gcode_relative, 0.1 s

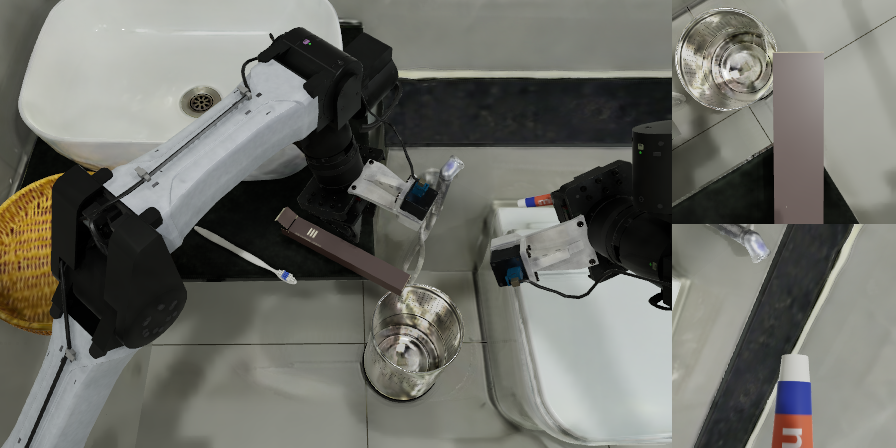R 300 -254 213, 70 8 -71, 62 42 66, 15. L 334 -39 106, -17 -29 -94, -86 51 0, 40. Camera 0 -2 701, 49 -1 -87, 0 -100 1

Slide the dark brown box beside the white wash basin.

T1 G91 G1 X0.0 Y0.0 Z0.0 A0.0 B0.0 C0.0 S12.0
T2 G91 G1 X-0.1 Y0.7 Z-2.5 A0.4 B-0.2 C0.0 S40.6
